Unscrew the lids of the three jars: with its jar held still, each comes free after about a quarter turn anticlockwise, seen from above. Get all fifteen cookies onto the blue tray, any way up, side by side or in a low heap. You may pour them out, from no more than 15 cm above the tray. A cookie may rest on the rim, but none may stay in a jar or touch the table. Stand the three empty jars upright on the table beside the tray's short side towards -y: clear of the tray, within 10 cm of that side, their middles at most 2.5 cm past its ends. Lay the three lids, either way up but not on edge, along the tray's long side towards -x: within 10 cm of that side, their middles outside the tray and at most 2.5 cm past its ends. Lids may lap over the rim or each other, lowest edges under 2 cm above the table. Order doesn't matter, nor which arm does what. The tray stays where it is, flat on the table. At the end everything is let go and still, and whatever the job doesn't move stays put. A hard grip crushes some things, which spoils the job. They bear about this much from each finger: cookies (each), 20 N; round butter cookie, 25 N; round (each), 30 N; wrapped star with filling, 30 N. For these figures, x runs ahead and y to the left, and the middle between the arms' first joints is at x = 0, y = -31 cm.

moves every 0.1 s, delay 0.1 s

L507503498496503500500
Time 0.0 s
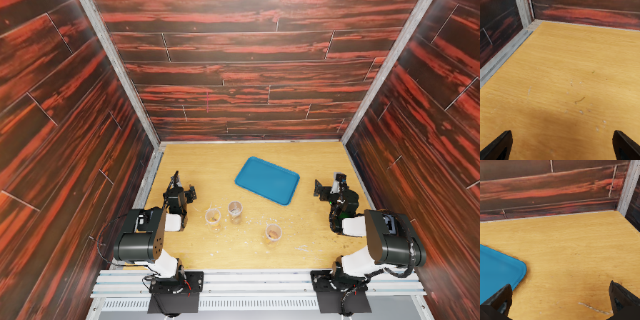C551 R596693374500523597600508499092 L422705375475543587596501527092

L513507495492506500500
L525506494489511499500
L535500494488515499500
L551493495486522498500
L561490494484528497500
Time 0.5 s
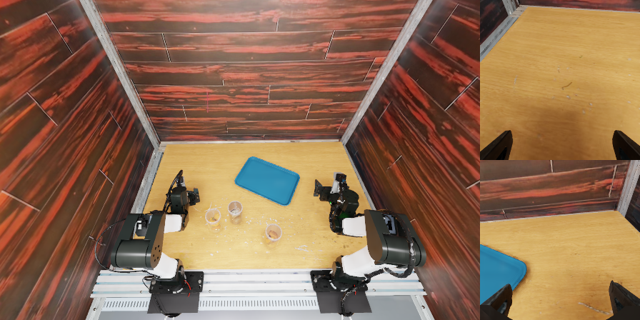C551 R596693374500523597600508499092 L429707372484552584598503517092

L576486490482536495500
L587484486482541494500
L592479479483545494500
L593476473485547495500
L586473461488548497500
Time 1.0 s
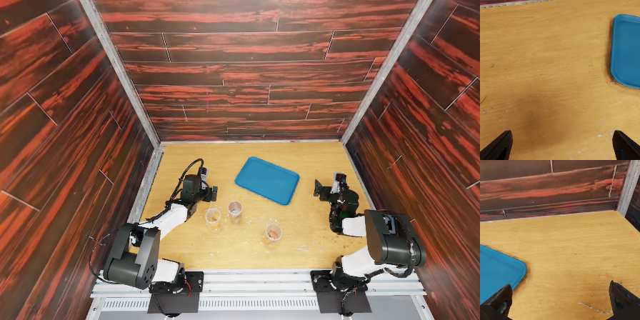C551 R596693374500523597600508499092 L460697372525564573596495471092

L582471451490550499500
L575474440494551502500
L570474433498553503500
L565477426501553503500
L561478423503554502500
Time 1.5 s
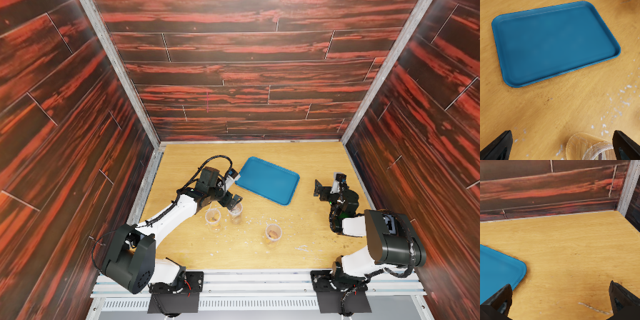C551 R596693374500523597600508499092 L492687354561569539560492421092

L556480421505553499500
L551481419506553497500
L543488428505546496500
L537492437505539496500
L525502460502524497500
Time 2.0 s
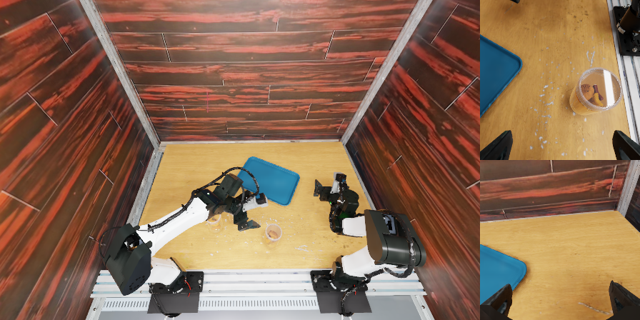C551 R596693374500523597600508499092 L514681325574567499500498400092

L516509477500513499500
L508506491499506499500
L505504496499503499500
L503501497
L502500497
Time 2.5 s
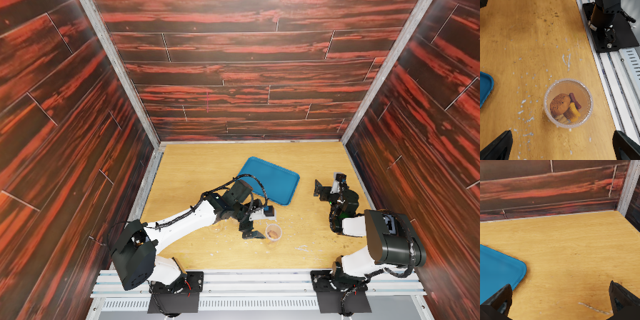C551 R596693374500523597600508499092 L519683318573567489486499401092

L502501498
L502501498
L502501497
L501500498
hold
hold
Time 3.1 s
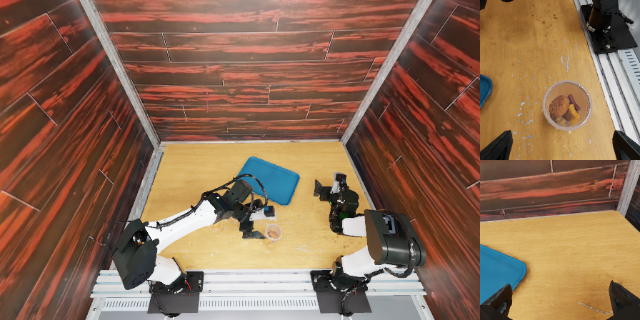C551 R596693374500523597600508499092 L519683318574567487484499401092

hold
hold
hold
L507503501501499499500
L514505501502498498500
L523513499502497498500
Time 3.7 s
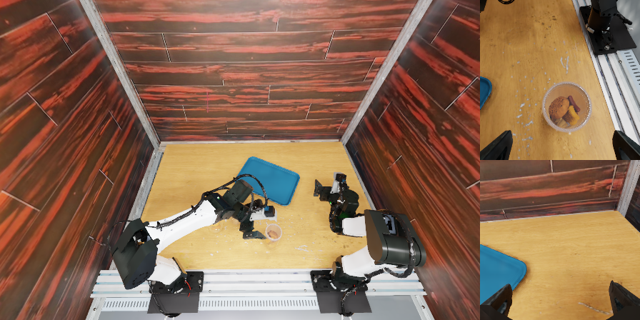C551 R596693374500523597600508499092 L520684317574566487483499401092

L529520499502496498500
L525522499501496499500
L518521501501496500500
L511513503501496500500
L507509504501497500500
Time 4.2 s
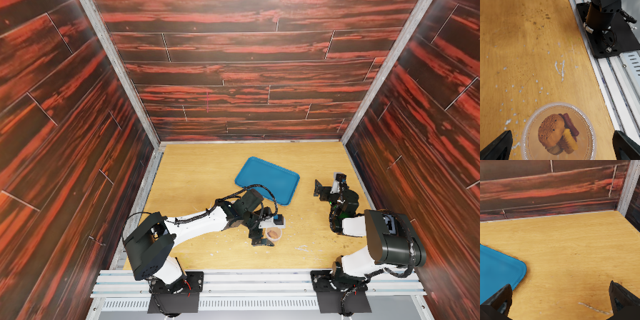C551 R596693374500523597600508499092 L528692314574566485482498402092

L504506504501497501500
L501505503501497502500
L500503502501497502500
L500502503501497501500
R494503499497495498500 L499502503501497501500
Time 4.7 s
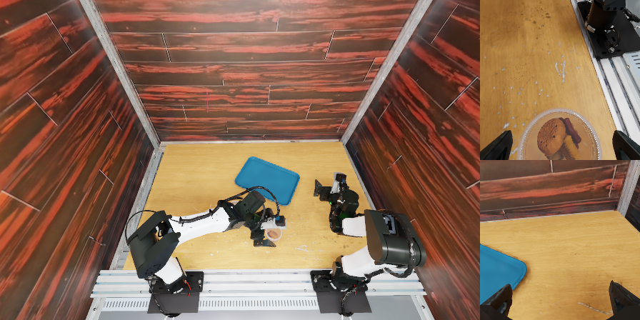C551 R596693374500523597600508499092 L530694313574566485482498402092

R487505497495491497500 L499502504501497501500
R480503495494485495500 L499502504501497501500
R475497495495481493500 L500501503
R471492495495477492500 L500500502500499501460
R469491495495475491500 L500500501500499500460
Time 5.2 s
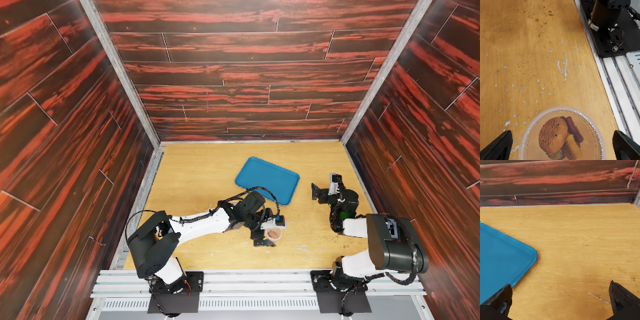C551 R589695372486531594599504513092 L529695314574566487484499401075

R464491492494471490500 L500499500500500500475
R460493487493468490500 L500499500500500500485
R453491481492462489500 L497495498499501502460
R448489475492457489500 L495490496498501503460
R441483467493450490500 L491477495499505505460
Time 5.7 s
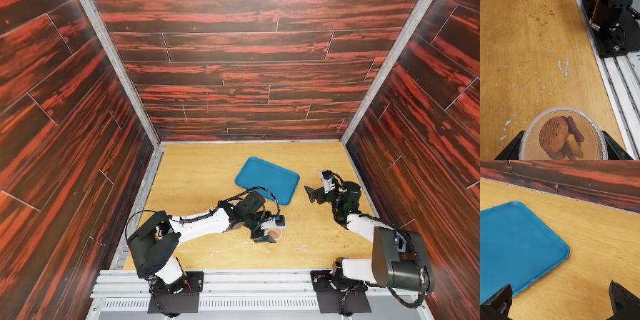C551 R578691370461539583590495544092 L529695314573567487484498401065

R434479458493445492500 L488465495500508505490
R431473450494442495500 L483452501504518502490
R431469445495440497500 L479446505507526498490
R433469441495441500500 L471441514508530495490
R436469438494441503500 L466443515508534494490
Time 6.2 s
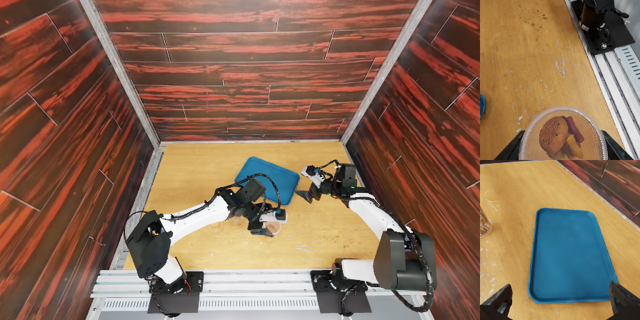C551 R555678362424548544544487589092 L526681318569570482471503404065

R439468438495445506500 L467449516506531494490
R443464441495448508500 L468453514505528494490
R451467448496456509500 L473458510504523493490
R458469456496463509500 L477460508503520491490
R470478468496475507500 L484469506502513492490
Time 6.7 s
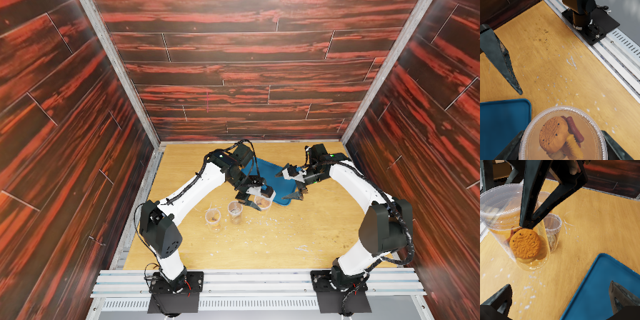C551 R531666349412547489480484597092 L517662333567570474447521418065

R478483480496484506500 L490476506500507493490
R489488486495492504500 L494485499498504495490
R494490490494496503500 L497488496497503495490
R497492490494498503500 L498491494496503496490
R497492491494499503500 L499491494496502496490
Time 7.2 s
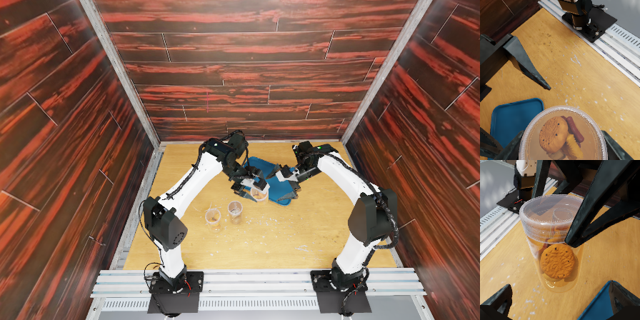C551 R525663345414545475464481591092 L514656337568568474443528423065

R497492491494499503500 L499491495495502496490
R497492491493499503500 L499491496496501496490
R497493492494499502500 L499492496496501497490
R498495495496499502500 L500495496497501498490
R499498497 L500496497
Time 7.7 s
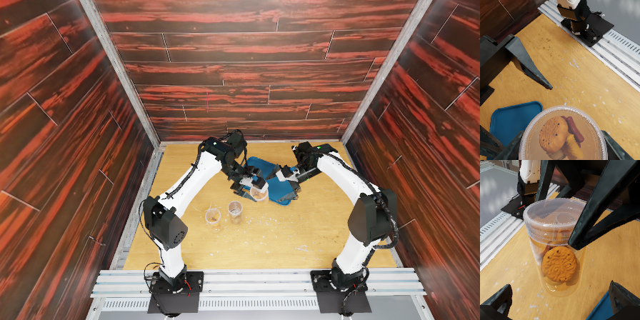C551 R524661343413542472463484592092 L514654336570565471442527423065

hold
hold
hold
hold
hold
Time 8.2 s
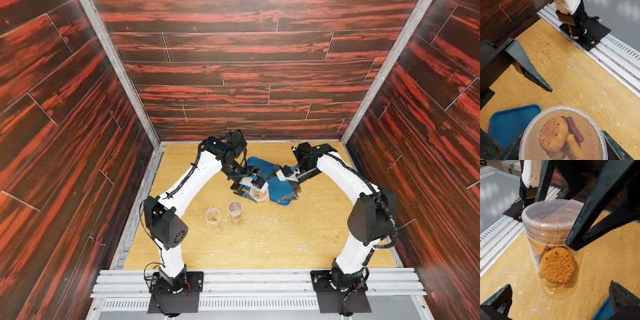C551 R524661343413540472463485592092 L514654335570565469442526423065

R496502502
R491503503501502499500
R481504501
R474506500502503500500
R476504495502502500500
R480499494504502501500
R486496496505502501500
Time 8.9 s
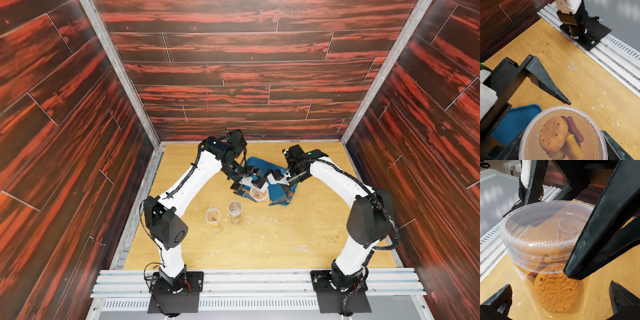C551 R515665340414540469462489592092 L514654335570565469442526423065

R489497496505502500500
R492497497504502500500
R494498498504502500500
R498497500505502500500
R500496500505502500500
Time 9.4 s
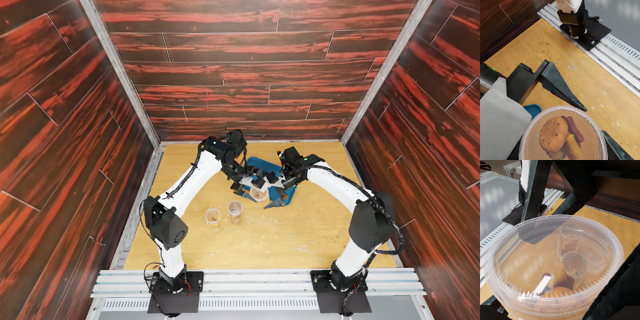C551 R512666338414539469462489592092 L514654335570565469442526423065

R501495501505502499460
R501495500505502499460
R501496500505501499475
R501495501506501500486
R501496500505501500486
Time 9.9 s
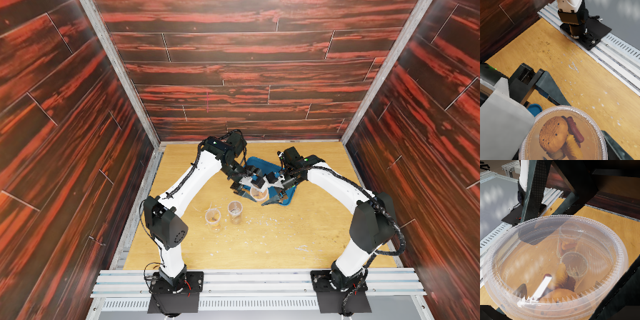C551 R512666338414540469463490592064 L514654335570565470442527423065

R501496500504501500486
R500497500503500500490 L500502500499496500490
R500497500503499501490 L500502501498492500490
R499498500503499501490 L499503501496482498490
R499497500 L500502501494473496490
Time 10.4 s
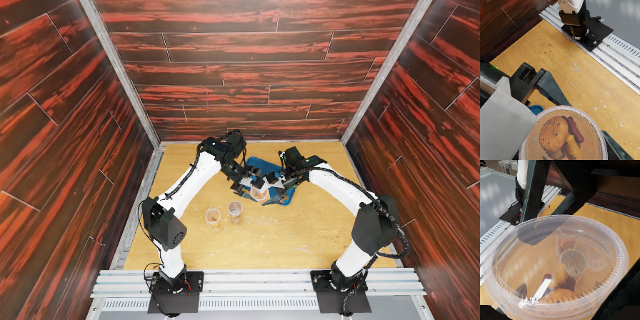C551 R512666339414542472464489593064 L514654335572563472444529422065

R499496499 L501500504492462493490
R501495501 L503497509490454491490
R502495503 L504494517488445488490
R502496504 L503492524487438486490
R502497504 L497493528486431483490
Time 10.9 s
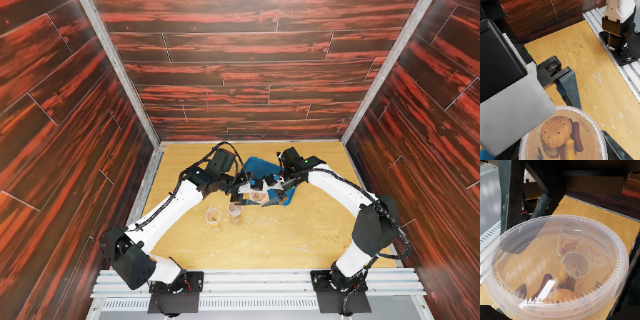C551 R511665337415543470461486591064 L514653334584554504486528405065

R501498504 L492494531485426481490
R500499503 L484496530486423479490
L477498529487422479490
L474501523490427480490
R498500499 L472503517493431483490
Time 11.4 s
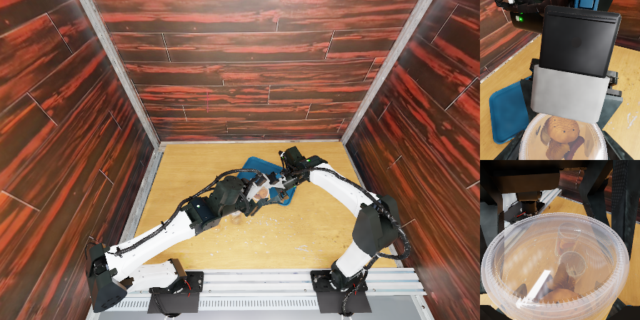C551 R512665338413541472463486592064 L515652337568545558561508421065

R498500499 L476505511495443488490
L480503506495454492490
L486501502497470496490
L493502499498482499490
L497499497500496503490
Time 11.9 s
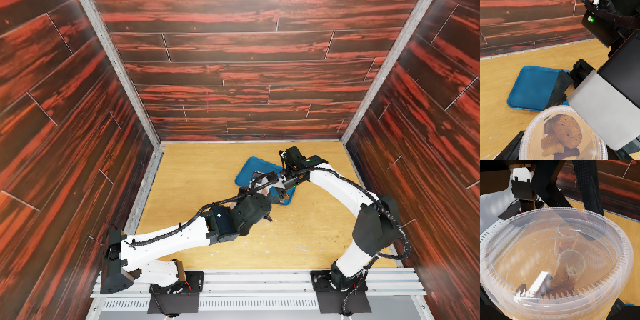C551 R512665339414542472464486592064 L513651338535543583593491465065

L501495495502506506490
L502492492504517507490
L505488489505526508490
L502487486506531507490
R501503500 L500488485507532506490
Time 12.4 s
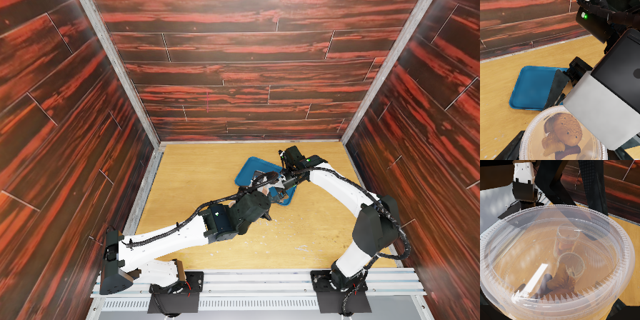C551 R511663338413540471462484591064 L513650337544546577587498451065

R502505502 L494491489506523503490
R503506503499502498490 L489492494506514502490
R503506503499502498490 L490497497504507502490
R503506503 L493502498503504503490
R502505500 L497503499503502502490
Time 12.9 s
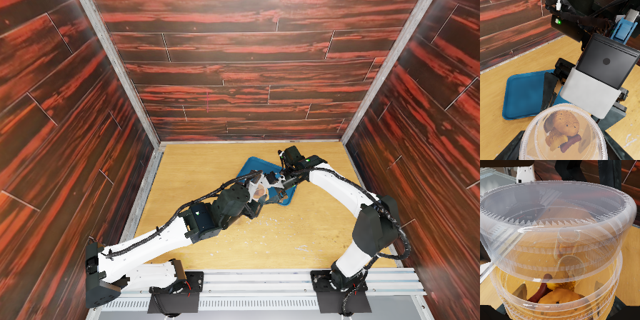C551 R511663338413540471462484591065 L511647335557544569577501436065

R501505499 L496502499503501501490
R501504498 L496501500503500501490
R500502498 L496500501503500501490
L497498501
L498497502
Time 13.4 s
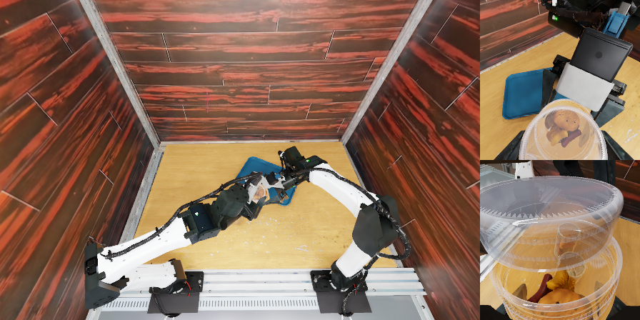C551 R512665338414542472463486592065 L510648334558545568575503434065

L498497502
L499497502
L499497502
L500496501
L500497501
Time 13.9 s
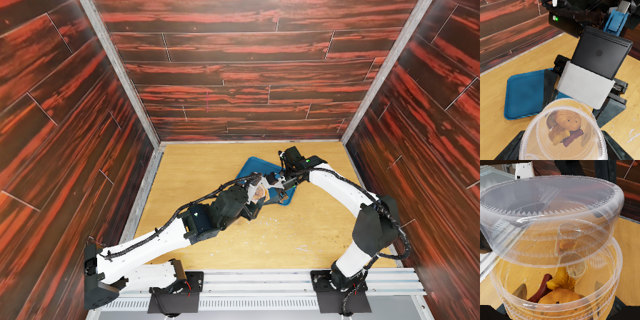C551 R512665338414542472463486592065 L510648335557544569575504434065

L500497501
L500497500
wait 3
R508499500497500499490
R516499500495500497490
R520508517480512487490 L493498497
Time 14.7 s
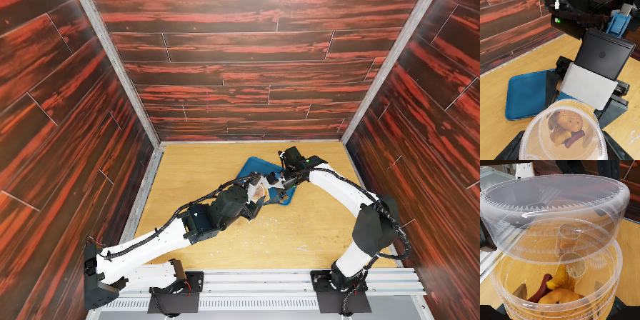C551 R513665338414541471463488592065 L510648335557544569576504435065

R519515533465524478490 L487498494499499500490
R511527548454535471490 L493513498496496500490
R506537555448543467490 L503534503493493502490
R504544558447547465490 L523561511489492505490
R504547561448549466490 L538575515488492506490
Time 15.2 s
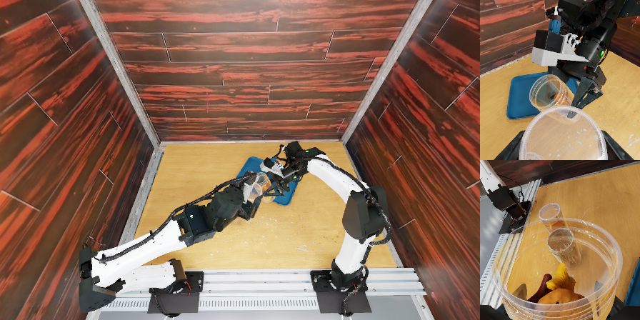C551 R516674353418552478502542591064 L509651336554545571580501439065

R504547563450552468490 L547577516488494505490
R504547562452554470490 L548574515490494503490
R501549557454554473490 L547569515492494501490
R497549554457553474490 L547567515494494499490
R490540539458544487490 L548565515495494498490
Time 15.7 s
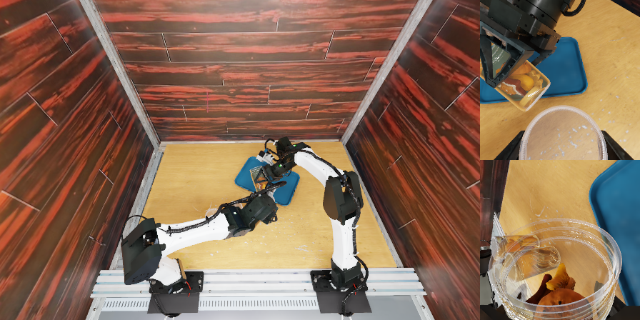C551 R515692374428568486562572530064 L525685342542561567584502445065

R484529527459536500490 L549563516495493496490
R488517515465527505490 L544560514497494495490
R490509512471521507490 L537561511497495496490
R494504512478515506490 L523553505499497497490
R497500514484512505490 L515545502500499498490
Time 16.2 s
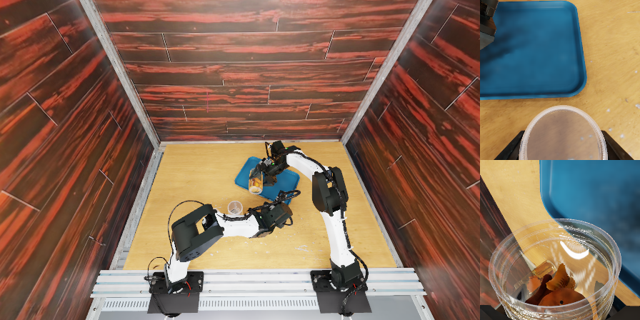C551 R511702378423561482564573474064 L539712347538566565587500450065

R498498514487510504490 L508531498500499499490
R499497513488509503490 L502526497500500501490
R499498512488508503490 L498522495499500503490
R499499511487508502490 L495521494498500504490
R500498510486508502490 L493517493498500506517
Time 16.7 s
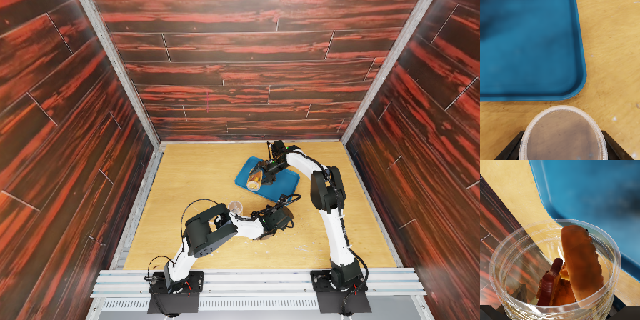C551 R511700382418554481556570455064 L542717348540564566587497451065

R500498509486508502490 L492513492497500506517
R501496508485508501490 L493513493498500506516
R502496508484508501490 L494512493498500505500
R502496509483508501490 L492507492497501507500
R503496508483508501490 L490502490496502509500
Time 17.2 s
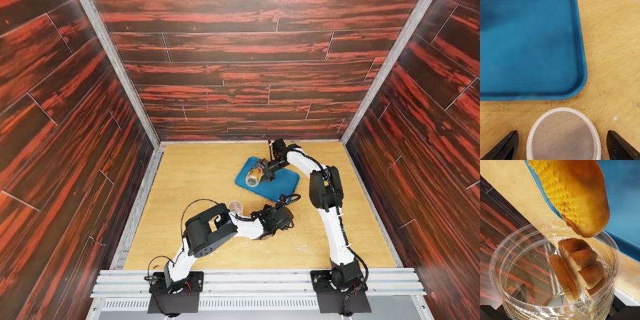C551 R510698384414548480549564441064 L541717348539564566587498451081

R503496507482508500490 L482489487492509514500
R503496506481508500490 L478472486490516516500
R503495507480509500490 L466459483485527517500
R503494507478509499490 L452456484482535517500
R504493507477510499490 L436462482480538516500
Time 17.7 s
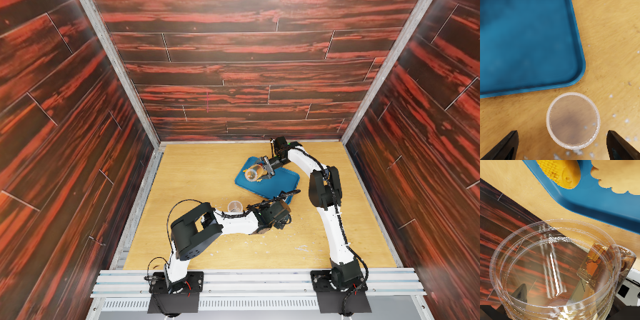C551 R510694387411540480540551424064 L534707346539573555579503439081

R504491508476510499490 L428470475479540514500
R505491506474510499490 L425477470481538510500
R504489507474510499490 L424481467482536506500
R504492506479509498490 L424485462486534500505
R504496505483507497490 L425488457488534496505
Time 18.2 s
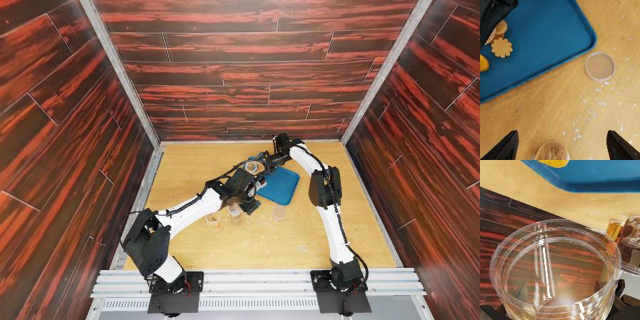C551 R511687389408533480530529409064 L505687349548582531555500416082

R504501504490505497490 L427493449492532492507
R504502504497502498490 L431492446496531489500
R504504503 L436493443500525486500
R503504503 L441491443503520483500
R503504503 L454494450506512482500
